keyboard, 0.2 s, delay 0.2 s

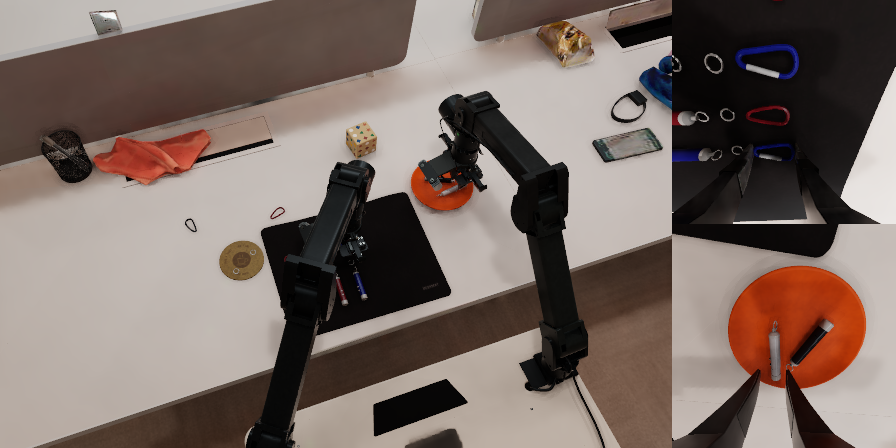R 291 1199 844, 2 100 -1, -42 1 91, 24. L 25 1228 688, -5 100 0, -34 -2 94, 46. Camera 1246, 0 86 52, 100 0 0

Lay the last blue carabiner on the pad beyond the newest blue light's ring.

L> x10
